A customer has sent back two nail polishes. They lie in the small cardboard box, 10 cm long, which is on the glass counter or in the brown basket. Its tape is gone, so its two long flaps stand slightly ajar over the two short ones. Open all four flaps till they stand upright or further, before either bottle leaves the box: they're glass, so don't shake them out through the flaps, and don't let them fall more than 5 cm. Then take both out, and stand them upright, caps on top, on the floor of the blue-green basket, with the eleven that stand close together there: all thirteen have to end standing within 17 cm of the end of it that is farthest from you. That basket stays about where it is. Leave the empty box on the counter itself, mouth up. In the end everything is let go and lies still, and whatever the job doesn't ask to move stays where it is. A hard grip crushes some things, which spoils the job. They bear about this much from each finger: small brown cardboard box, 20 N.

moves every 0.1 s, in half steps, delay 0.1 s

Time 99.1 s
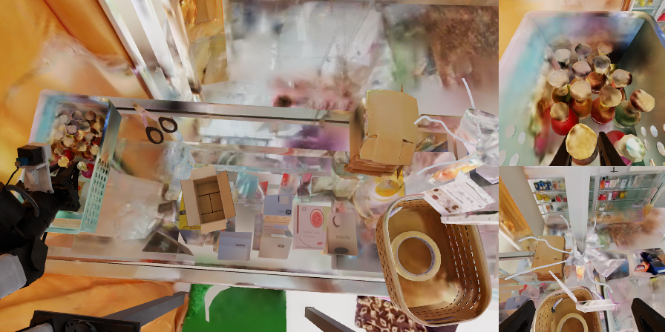C574 R593608268511553584599498488095 L407675303508552585600499490026

L496470484
L494462484
L493428493
L494400497506500501500
L492374497498500502508
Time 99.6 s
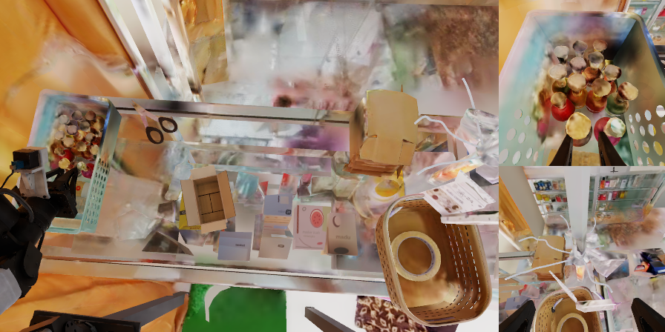C574 R593608268511553584599498488095 L408670299508556583600498491026

L489366491488502503508
L494380474472502503514
L496400456458500502511
L500448458464500501506
L499482466476500500500
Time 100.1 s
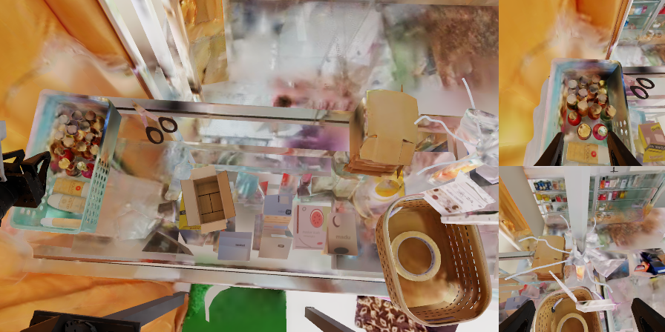C574 R593608268511553584599498488095 L406644298507562578600500491044

L502508474486500499500
L497498490
L492484503504500504500
L491476511509500505500
L491474513511500505500
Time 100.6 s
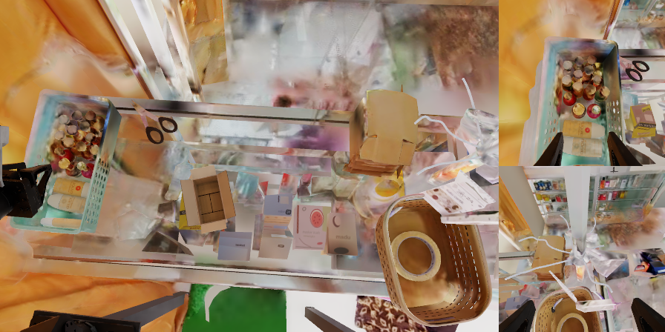C574 R593608268511553584599498488095 L407646293509572569600497491045

L493474513511500505500
L493476513510500503500
L495478511508500503500
L497484508506500501500
L501492506
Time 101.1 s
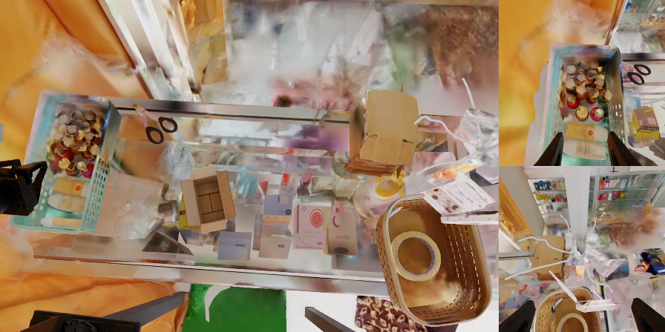C574 R593608268511553584599498488095 L406644294507570571600499491045

hold
hold
hold
hold
hold
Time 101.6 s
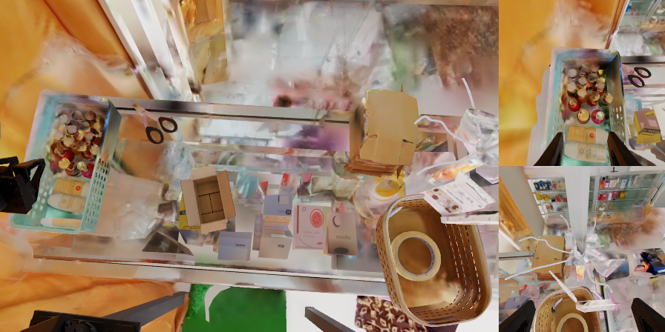C574 R593608268511553584599498488095 L406643295507569572600500491045

hold
hold
hold
hold
hold
